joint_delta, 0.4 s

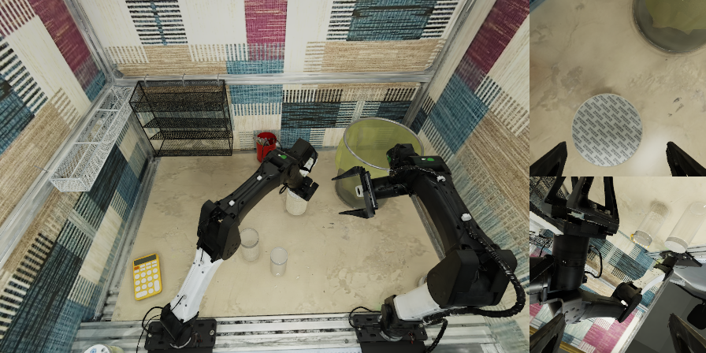R joints -1 86 85 -79 -65 64, 282 -160 295, 9 90 -42, -83 -16 -53, 94. L joints -43 135 137 -64 1 0, 417 -75 157, 32 -32 -89, -68 -73 2, 93. Camera -120 56 885, 63 -1 -78, -3 -100 -1

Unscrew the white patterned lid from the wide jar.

R500500500500500500501 L502505505524491496501
